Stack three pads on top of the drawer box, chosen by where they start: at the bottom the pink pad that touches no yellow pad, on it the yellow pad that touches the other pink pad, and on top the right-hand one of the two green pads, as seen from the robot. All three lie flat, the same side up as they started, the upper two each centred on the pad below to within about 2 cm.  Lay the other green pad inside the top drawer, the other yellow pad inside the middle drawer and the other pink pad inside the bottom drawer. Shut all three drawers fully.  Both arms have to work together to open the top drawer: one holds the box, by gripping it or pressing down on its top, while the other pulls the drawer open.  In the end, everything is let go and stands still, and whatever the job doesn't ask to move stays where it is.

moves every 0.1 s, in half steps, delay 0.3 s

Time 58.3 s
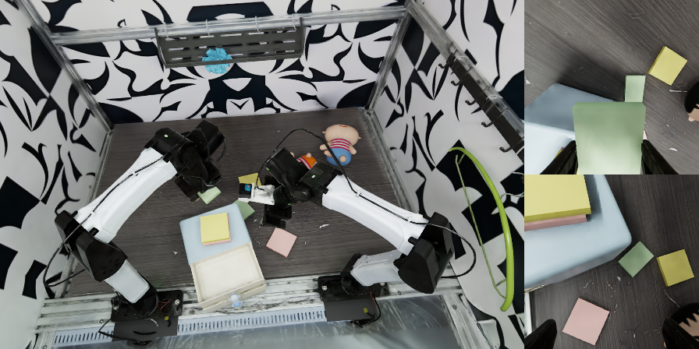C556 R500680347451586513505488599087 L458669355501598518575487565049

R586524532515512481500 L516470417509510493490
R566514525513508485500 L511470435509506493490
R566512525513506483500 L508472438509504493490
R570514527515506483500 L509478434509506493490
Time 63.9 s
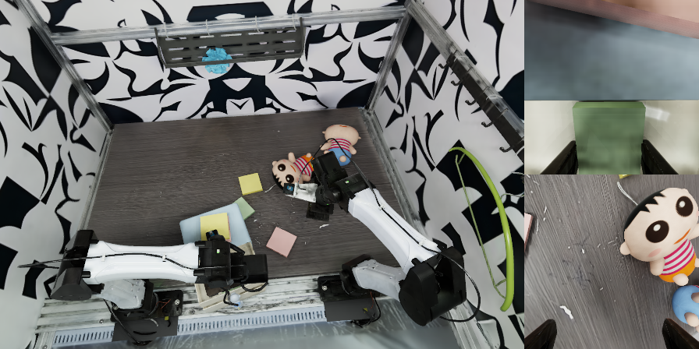C556 R537693362483590539516463592087 L474694302494598516594500534049

hold
hold
hold
L500492498
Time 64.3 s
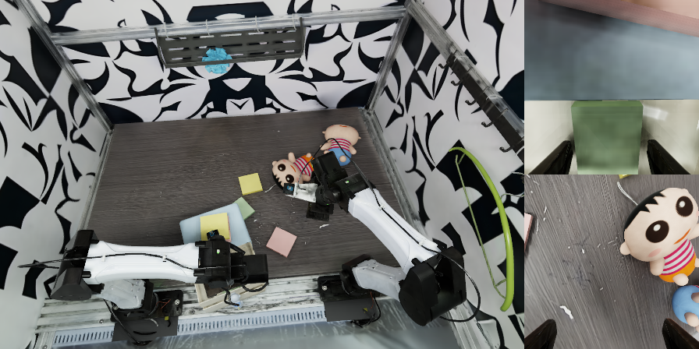C556 R537693362483590539516463592087 L474695302495599516594499534062

L500480496
L501452490502502502500
L505424484506506502500
L503434488506506502500
L497438480515512509526
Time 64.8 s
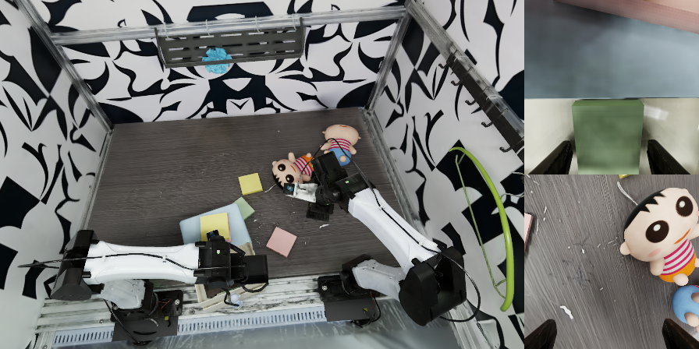C556 R537693362483590539516463592087 L474694302495599516594499534062

L494444473523518516526
L496452478521516514514
L502466472527518510500
L500480466533518512500
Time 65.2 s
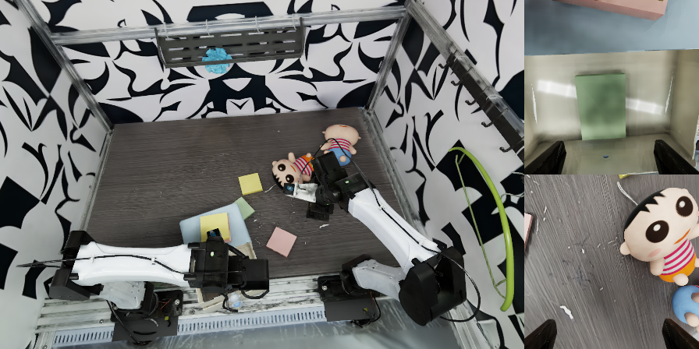C556 R537693362483590539516463592087 L477683298498598520596496528080

R485502509496498500500 L514500449537524513500
R471504518492494497500 L522516441537524511500
R473504516492494497500 L514516469530514506500
R456510521488490493500 L511522491522508504500
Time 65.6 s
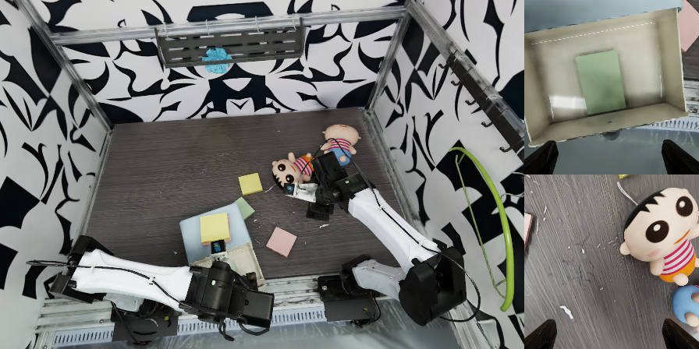C556 R537692362483590539516463592087 L479679289498595531599497515087

R442512526487486491500 L510528503518504499500
R429514535483484489500 L510542505516504501500
R429518537483484489500 L505546508514504501500
R431520533483486487500 L507542513512504501500
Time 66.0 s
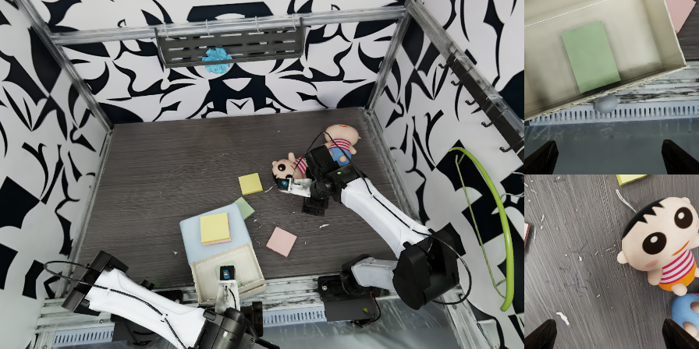C556 R532693366484592535513467594087 L481683281499590543600499504087

R432520531481486487500 L505534518510504499500
R430524529481484485500 L504520526508504499500
R432528527481484485500 L500508532506504498500
R434530523479484484500 L497498538
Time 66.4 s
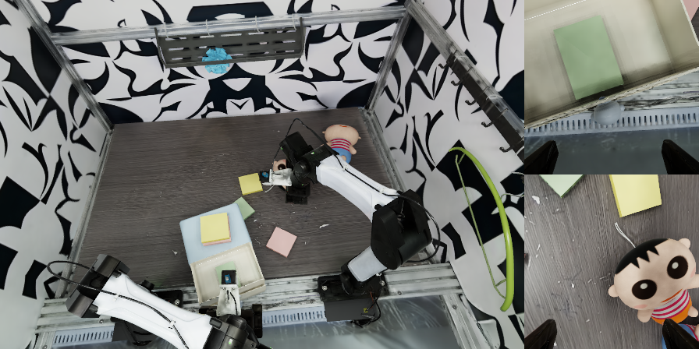C556 R519694374485595526503474597087 L480690282498588547600501502087

R434532521479484482500 L492490550
R434536519479482482500 L488486557
R437538516479482482500 L486488559
R439544512479480482500 L483488565506506500500
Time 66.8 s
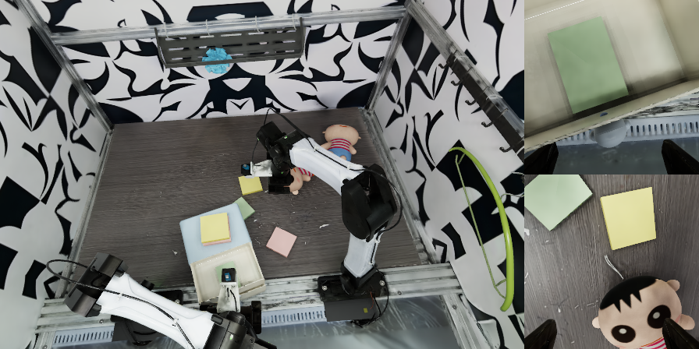C556 R506696382488598519496481598087 L479693286498587548600501502087

R441548510479480480500 L483488567506506502500
R441550508477480480500 L483488569506506502500
R450560502479480480500 L483488567506506502500
R464564493479482482500 L483490563508508503500
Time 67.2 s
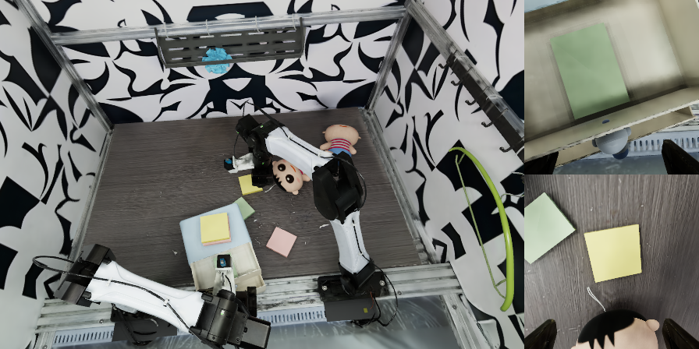C556 R493699390491599513488486598087 L476692293499588547600499503087

R481566485479484482500 L486490555508508503500
R489554483481486485500 L489490545508508503500
R495552480485488487500 L493490538508508503500
R502548474487490489500 L494492534506506500500
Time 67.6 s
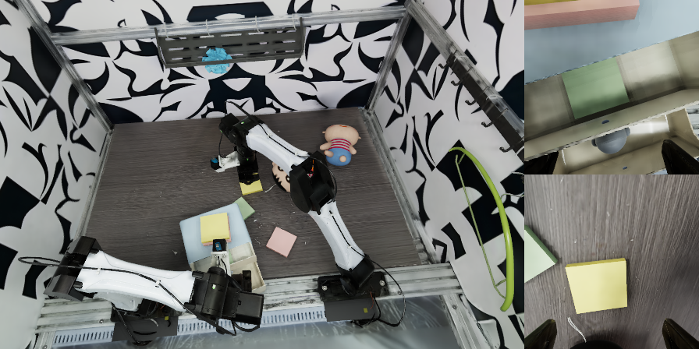C556 R483706395495599508481491598087 L473692302499588547600499504087

R504548472487490489500 L496492530506506500500
R504552474487492489500 L496492528506504500500
R504554478489492491500 L496492524506504500500
R504556478489492491500 L496492524506504502500
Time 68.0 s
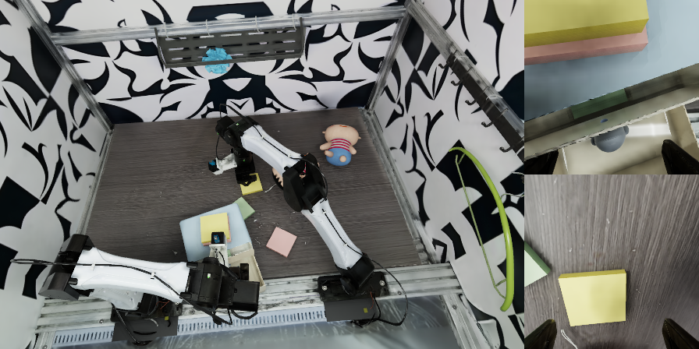C556 R481710396497600506478494597087 L472692306499588547600499503087

R501556480491492491500 L496492524506504500500
R501552480490492493500 L496492524506504500500
R501548480490494493500 L497492520506504500500
R502544478491494491500 L499492518506502500500
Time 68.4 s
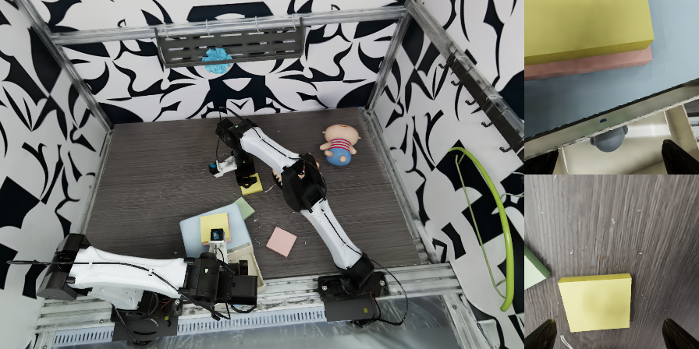C556 R481712396498600505478495597087 L471692308500588547600499502087

R501538480490494493500 L499492516506502500500
R501536480490494493500 L499492514506502500500
R503536480490494493500 L499492514506502500500
R504536478491494491500 L499492514506502500500
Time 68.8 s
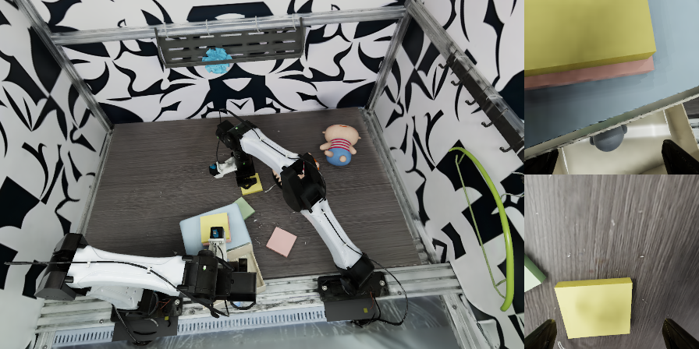C556 R481714396498600505477495597087 L471692309500588547600499501087

R503532480490494493500 L499492512506502500500
R503524484492496495500 L499494508
R505510490494498498500 L500496504
R504500496
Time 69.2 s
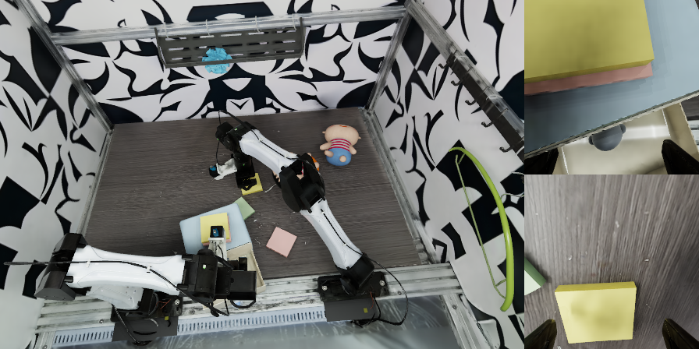C556 R481716395499600503476497597087 L471691310500588548600499501087

R502496498
R502496500
R502496500
R502496502
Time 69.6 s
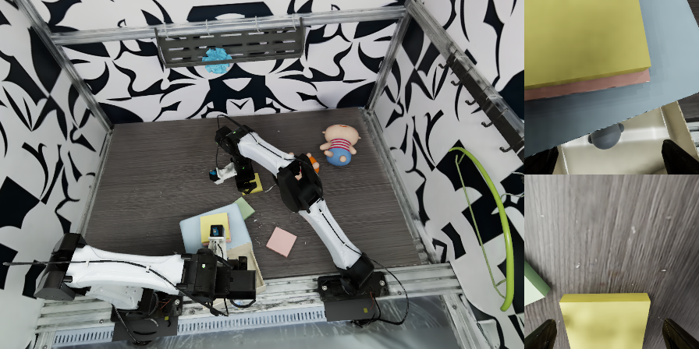C556 R481719393501600501474500597087 L471691311500587549600499500087

R500496502
R498496502
R498496502
R498496502
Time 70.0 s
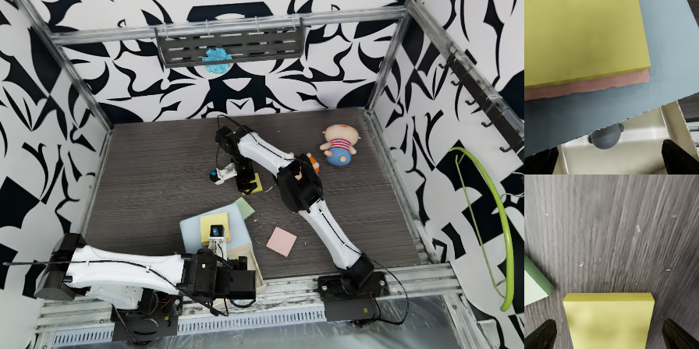C556 R481719393501600500474501597087 L471691311500587549600499500087

R498496504
R498502502
R500508502
R502516498
R502522498502498500500
R504526496
R502520500
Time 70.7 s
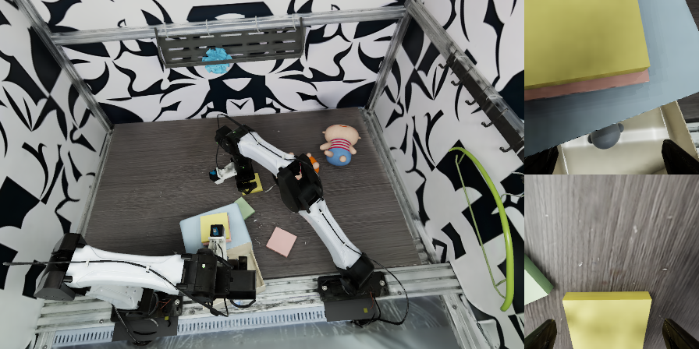C556 R481719393501600500474500597087 L471691311501587550600499500087

R498504506
R497498508506500502500
R498498506
R500496504
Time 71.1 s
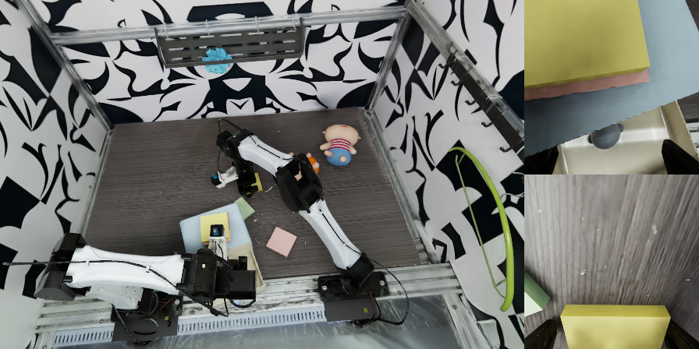C556 R482723392502600498474502597087 L471691311501587550600499500087

R502496502
R502496504
R502496502
R502496502
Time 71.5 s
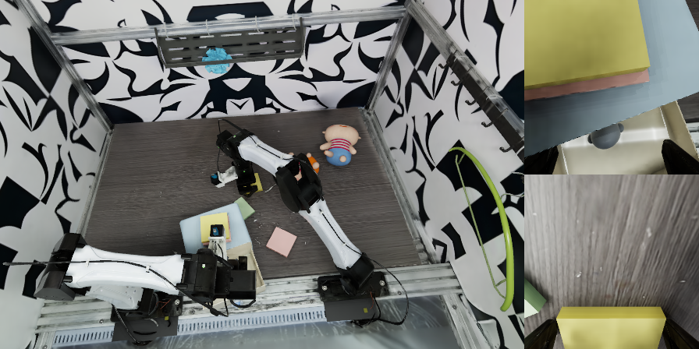C556 R481723392501600499474501597087 L471691311501587550600499500087

R502496502
R502498502
R502498502
hold
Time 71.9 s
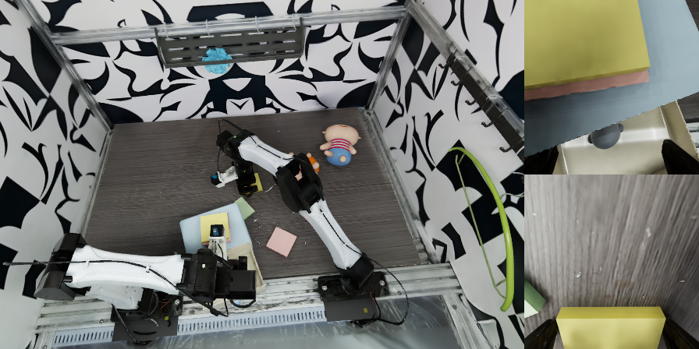C556 R481723392501600500474500597087 L471691311501587550600499500087

hold
hold
R500498502500500500472 L502498494
R502498502500500500472 L505498488
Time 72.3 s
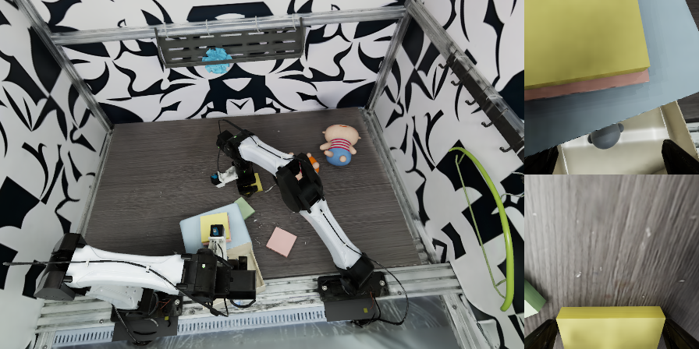C556 R481723392501600500474500597087 L471691311501587550600499500087

R500498502500500500484 L505494480
R498498500500500500486 L508492474
R498490500500498502486 L511486463
R498482500500500502486 L511484457494498500500
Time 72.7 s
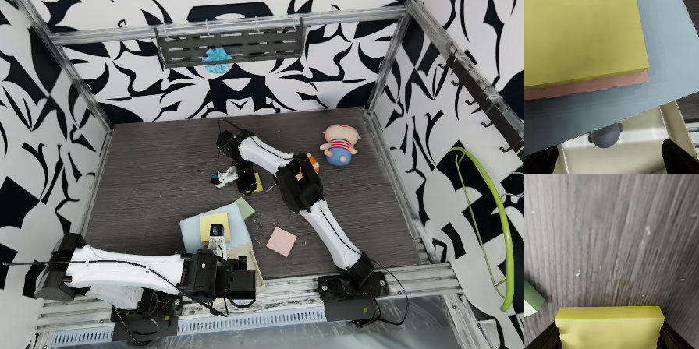C556 R482723393501600500474500597073 L471690311500586550600500500087

R500458498 L501478464490496501500
R500432498500498500490 L490472473488496501500
R503404488500488502490 L475466486486496501500
R506390474500480504490 L466460494484498501500
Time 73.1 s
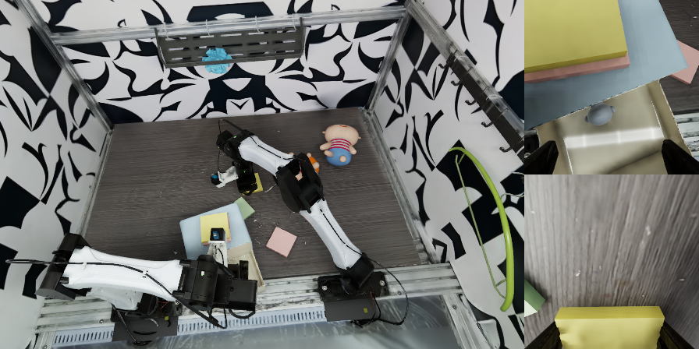C556 R482723392501600500474500597073 L473686307503586552600498498087

R518398451496470504490 L460462503484498499500
R519398437494464504490 L457468513484500501500
R515406435494462506490 L461482513484502503500
R511418429493462508490 L465488514484504503500
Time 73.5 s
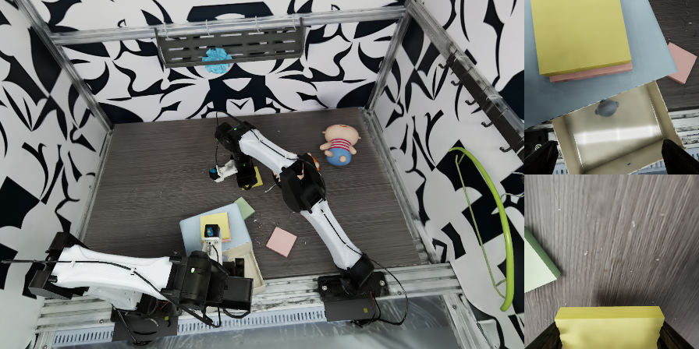C556 R482712393500600502470498595073 L470678307503586550600497499087

R514430423491462507490 L469490514484504501500
R514432421492462505490 L471490514486506499500
R510428418493460508490 L471492516486506499500
R508428416493460510490 L473496516486506497500
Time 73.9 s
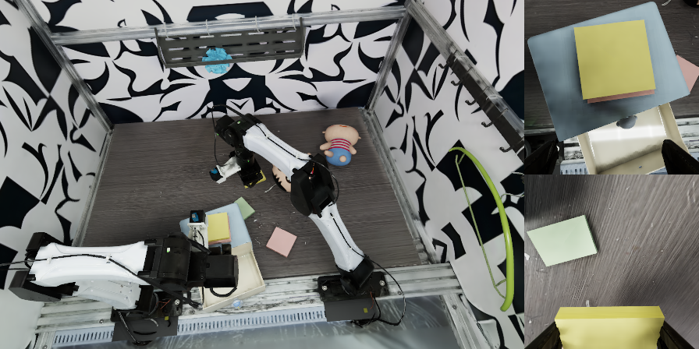C556 R484698385498600502454497589073 L463673313502587549600497502087

R510432413493462510490 L473500518486506499500
R509450436493472508490 L487508507486508499500
R507456434493472508490 L487512507488510499500
R505460426493470508490 L487514511488510499500
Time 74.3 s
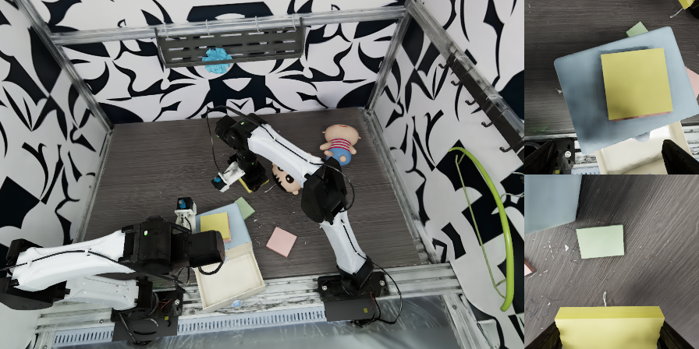C556 R486688374495600501439496579073 L456669319502588548600495504087

R506456410493466508490 L481512519488506497500
R501448402493464510490 L480512523488506493500
R499448400495464512490 L484514523490508493500
R499456402493464510490 L488516525490510493500
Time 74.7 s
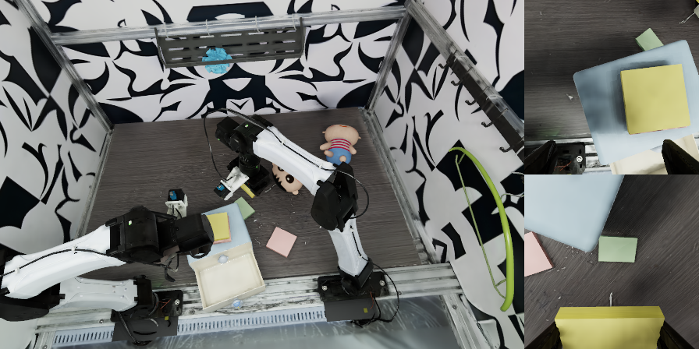C556 R487682366493600500429494570073 L449668323500588547600497504087

R499468400493464508490 L492516528490512493500
R497472402493464508490 L494518530493512491500
R499476402493464508490 L496520530493512491500
R497478402491464507490 L498522532495514490500
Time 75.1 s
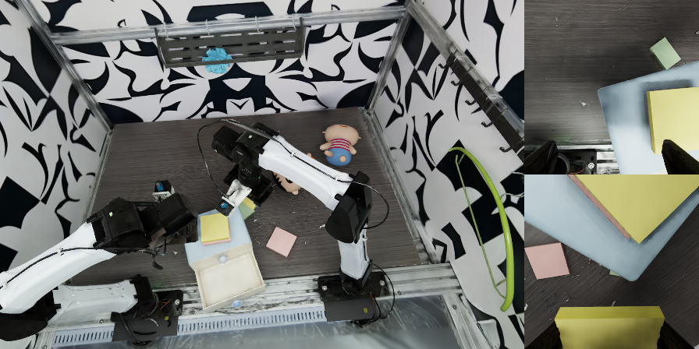C556 R487674352488599500417490555073 L441668329498589545600498508087

R495480399491464507490 L499520538497514490500
R495484403492466505490 L501522538497514488500
R495488403490466503490 L501522540499516488500
R495492403490464503490 L501526544501516488500
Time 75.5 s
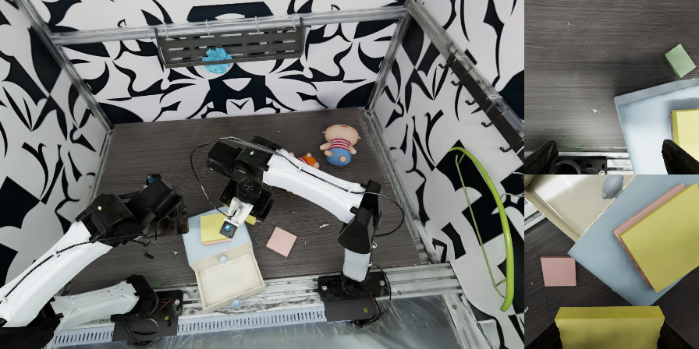C556 R486671337485599497409488539073 L434670334496590544600500510087

R496494410490466501490 L503526542501516488500
R497502408490464499490 L503528546503516488500
R495506405488464499490 L500530552505516488500
R498508418488468497490 L505528548505516488500
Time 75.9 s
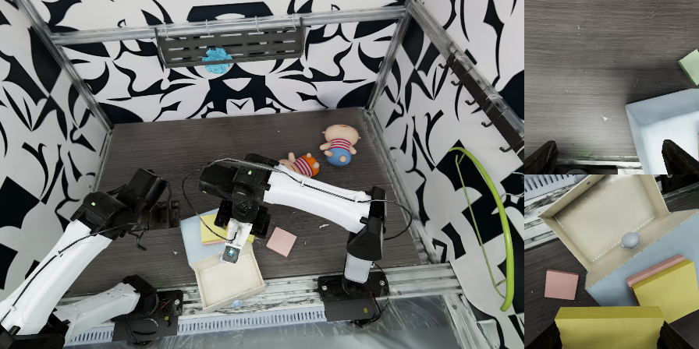C556 R484669323485599493403487521073 L427673339494591542599502510087

R494516419486466495490 L502532552505518488500
R490526421487464491490 L498536556507518488500
R491528433487470491490 L502534550507516488500
R488542439487468487490 L504536550507518488500
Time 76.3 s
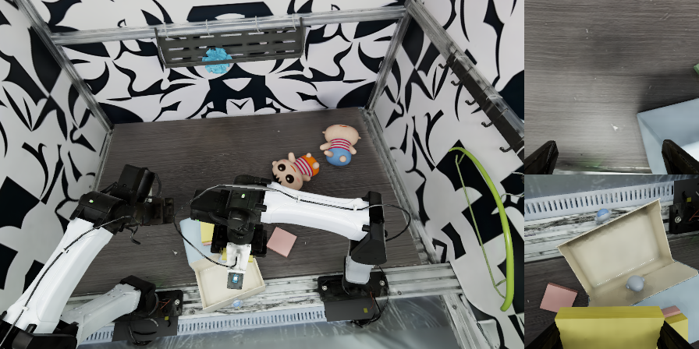C556 R483670310488599488401488504073 L421677343493591541599503510087

R488544447487470487490 L508532551509518489500
R487546451487470485490 L504534550509516489500
R491536459487476489490 L511526543511516489500
R492532467487480489490 L515522541511516489500
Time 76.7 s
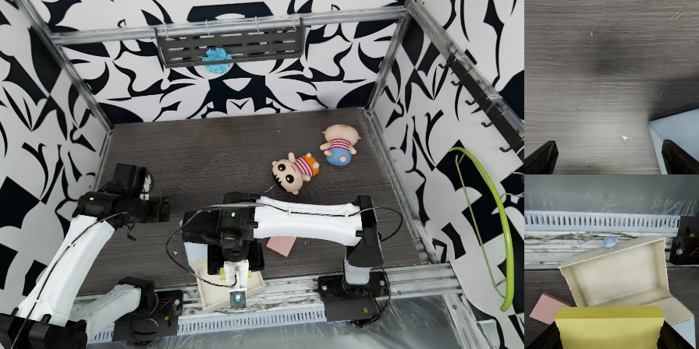C556 R481674301493599484401491488073 L416683347493591540600504507087

R492526473488482493490 L515520539511514489500
R494528473489484491490 L513520539509512489500
R494528473489484491490 L513520537509510489500
R494526475489486491490 L516518535509510489500
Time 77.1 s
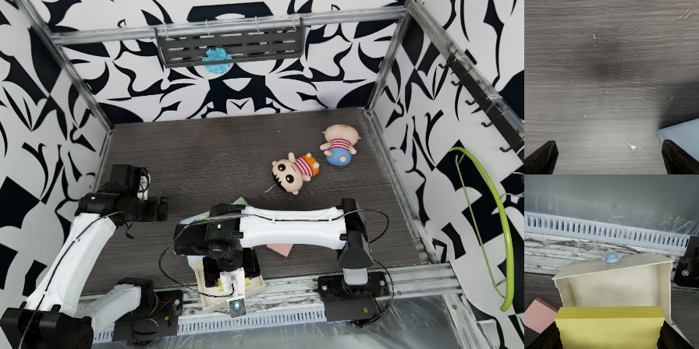C556 R480679297500598481403495477073 L413687350494591540600505504087

R496524478489486491490 L516518533509510487500
R496524478491488491490 L516518533509510487500
R496522478490488493490 L516518531509510487500
R495516480490490493490 L520512529509510489500
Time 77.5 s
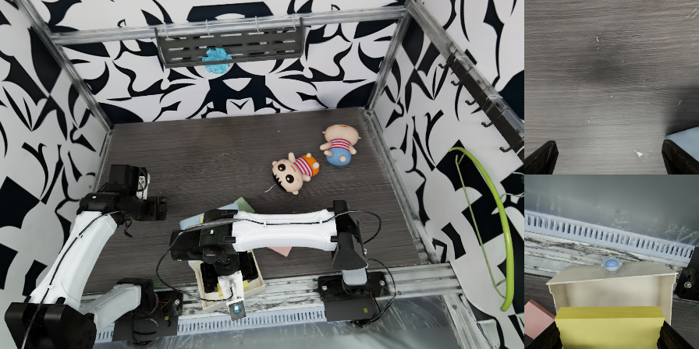C556 R479682295504598480404498471073 L411689351493591540600506503087

R497512482490494495490 L522508528509508489500
R499508484492496495490 L524506526509508487500
R499506484492498495490 L524506524509508487500
R501506486492498495490 L524506524509506487500
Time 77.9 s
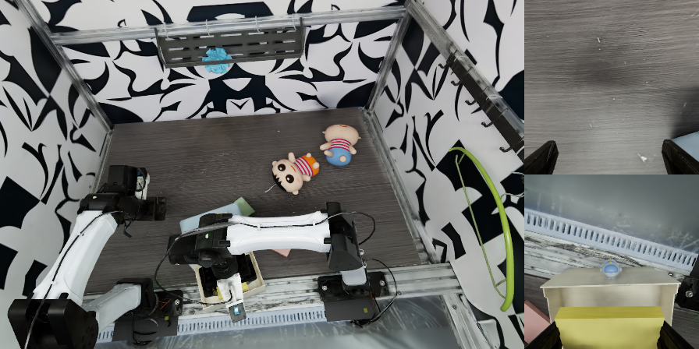C556 R478685294506598479406499466073 L410691352493591540600506502087

R501506486492498495490 L523506522507506486500
R501504488492498495490 L521504520507506488500
R501504490494498496490 L515500517507504490500
R502500494 L509498511504502494500
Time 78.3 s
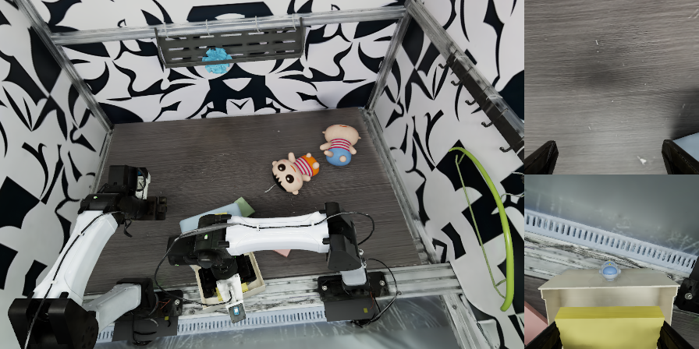C556 R478685294506597478406499465073 L411692353495591541600505501087

R502496498 L504498506
R502494500
R502494500
R504498502
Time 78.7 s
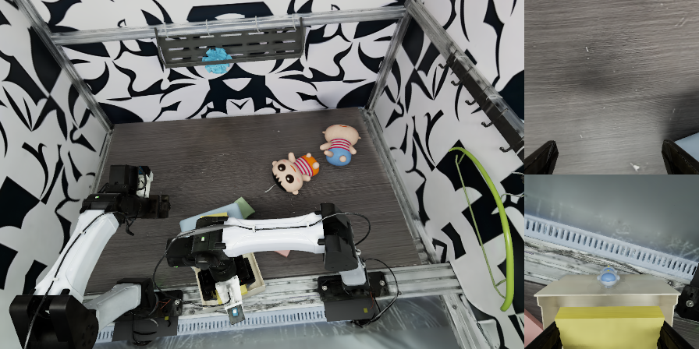C556 R478686292508597476406499465073 L413692355500590544600501499087

hold
hold
hold
hold
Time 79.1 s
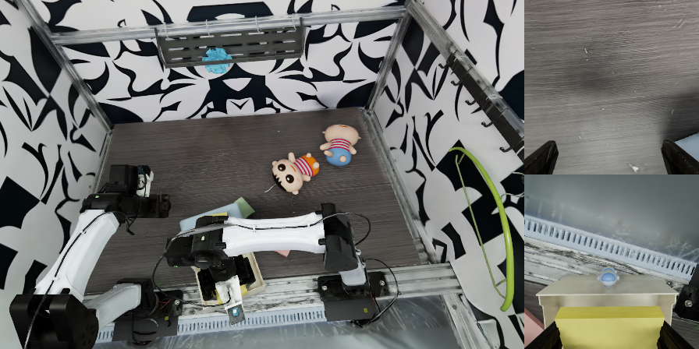C556 R478686292509597475407499464073 L413692356500590544600500499087

R500510504
R499520508502498500490
R497538516
R492554524
R484556533
R475552542
R473550542508498507490
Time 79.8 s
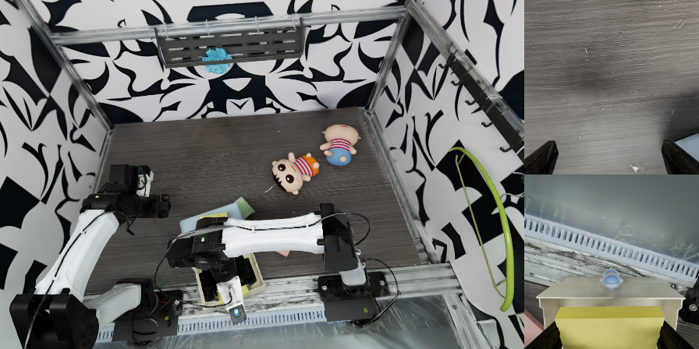C556 R479688292510596475407501463073 L413692356500590544600500499087

R477552538514498507490
R484558529525498510490
R486562525535500515490
R486562523539500517490
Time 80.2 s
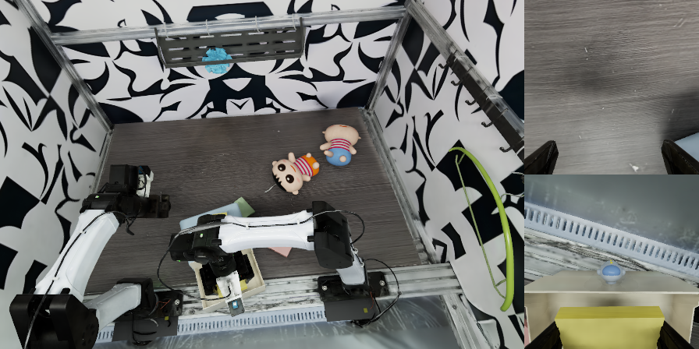C556 R477695297510596476407500463073 L413692355500590544600500499087

R481550519540502523490
R472526520534504527490
R470516522526506524490
R472510522519506517490
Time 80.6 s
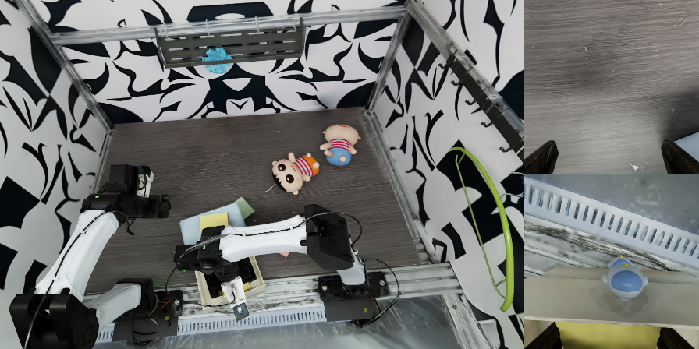C556 R478706299510599488408505461073 L413692355500590544600500499087

R479508519513506513490
R485504513509504511490
R491504511508504507490
R493502510508504507515
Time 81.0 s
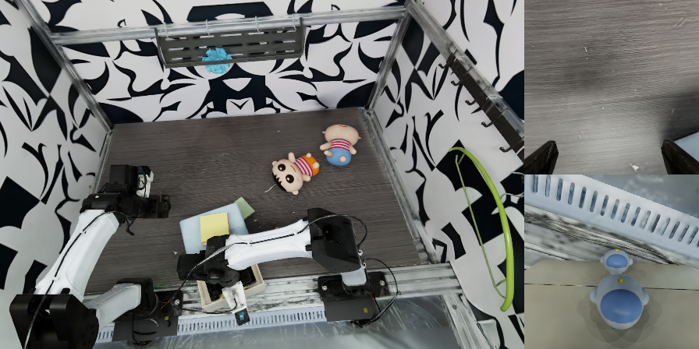C556 R476708300503600498408502461073 L413692355500590544600500499087

R495502510508504507515
R495500508506502504512
R496500504
R498500502
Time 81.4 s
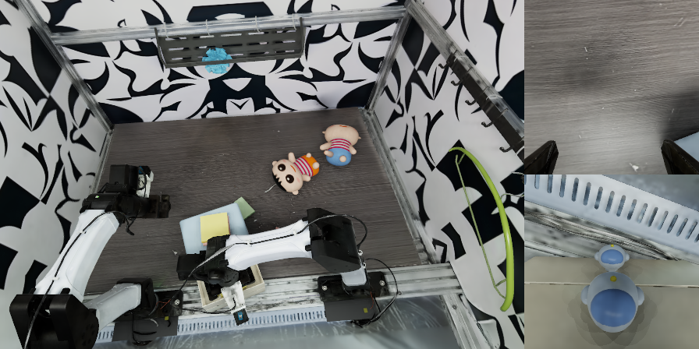C556 R475709301501600500407501462081 L413692355500590544600500499087

R498500502
R498488498
R500476496
R503448490504500502500
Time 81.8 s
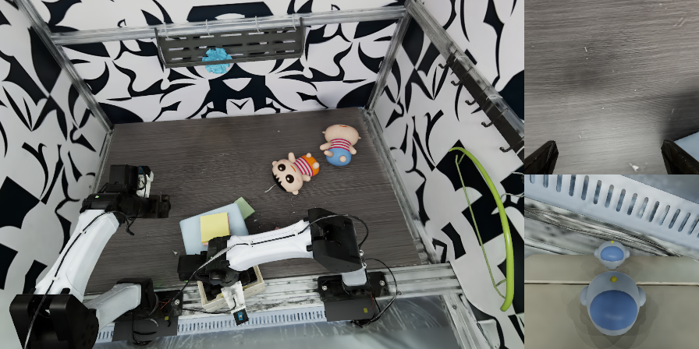C556 R475709301500600502407501463087 L413692355500590544600500499087

R505420484508500505500
R505420484508500505500
R516418477520502507500 L512498507496498496490
R526422472529504508500 L521498512493496491490
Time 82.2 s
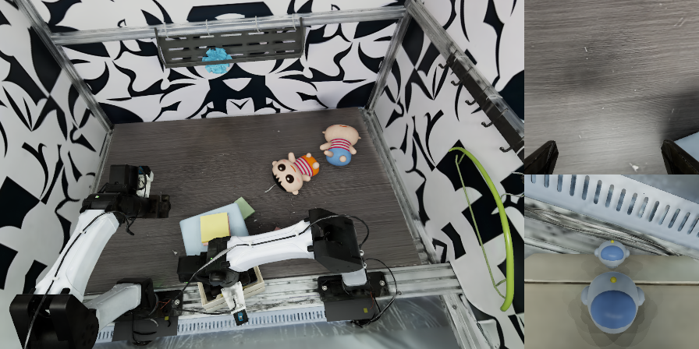C556 R475707301499600503407501463087 L413692355500590544600500499087

R533440460541504511500 L547502521481488485494
R531450456545506515500 L568504527473484478500
R526480468547508515500 L586510524468478474500
R524506480545512515500 L591516517466474473500
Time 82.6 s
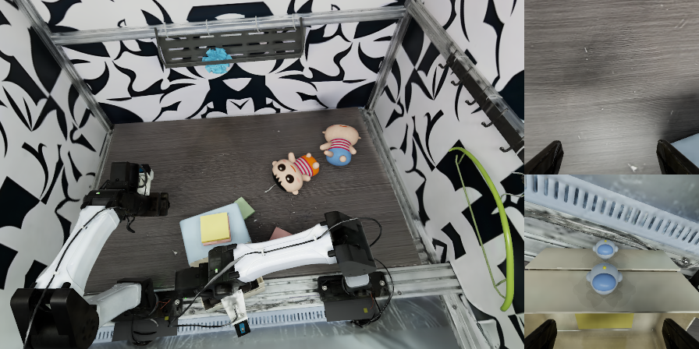C556 R476696295493599513408499461087 L414692357501591541600499501078

R520516495537512511500 L572514503470476478500
R510530505529510510500 L572516499469474482500
R497544508523510510500 L576516497467474484500
R495550508520508507500 L574516497469478486500
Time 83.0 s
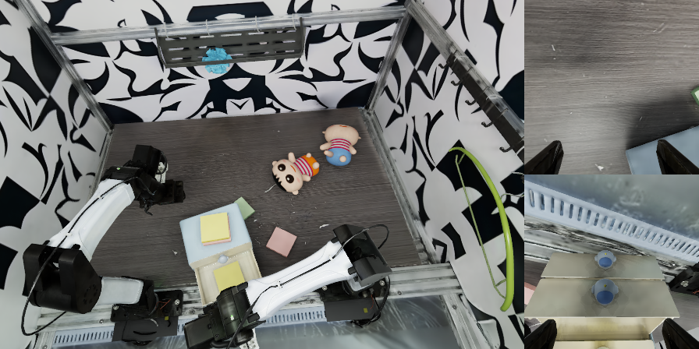C556 R480693285485593532409499459087 L426693363508596528599489509078

R489548511516504505500 L581520496467476486500
R485544513512502505500 L579522494465474487500
R485536517510502503500 L577520493467476488500
R482524527508502501500 L581522492465474489500
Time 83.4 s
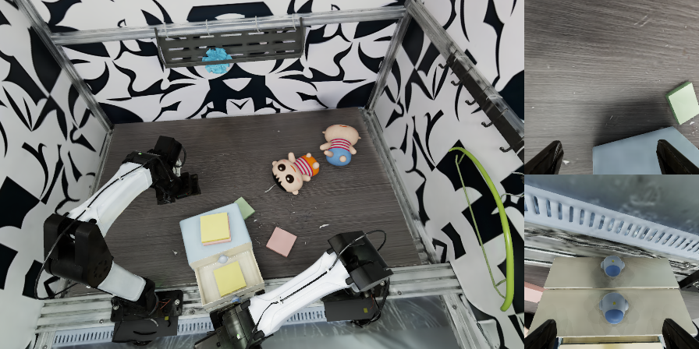C556 R482699286482589543407499463087 L437695366513598517597484520078

R481516537506500498500 L581522488463472491500
R483510541 L575520487465476491500
R480506553506498496500 L577524485462474493500
R478502559504496496500 L578526481458474495500
